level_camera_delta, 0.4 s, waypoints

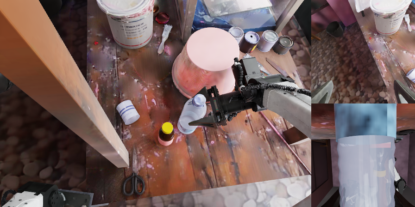R 101 588 222, -92 37 -12, 13 0 -99, 59. L -274 409 289, -1 65 76, 94 26 -21, 93. Camera 718, 0 92 39, 100 0 0

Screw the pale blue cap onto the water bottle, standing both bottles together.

R500500500500500500513 L500500500500500500501
